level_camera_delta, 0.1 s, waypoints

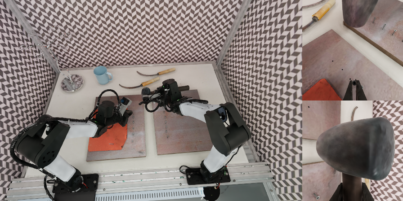R 21 725 520, -46 58 67, -10 -79 61, 24. L -122 781 426, 61 55 58, 72 -8 -69, 5. Camera 847, -1 84 54, 100 1 0

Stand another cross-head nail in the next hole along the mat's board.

R500500500501500501476 L504512509498500503495
